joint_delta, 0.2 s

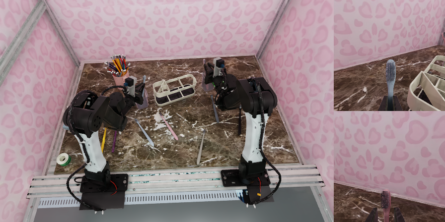R joints 6 125 54 79 -15 2, 536 -198 150, 92 36 13, 37 -93 -1, 18. L joints -14 111 33 79 18 -2, 431 138 137, 84 -54 1, -54 -84 4, 6. Camera -176 21 847, 53 0 -85, -4 -100 -2

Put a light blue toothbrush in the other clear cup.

R499493495499499500501 L496496507505501502494
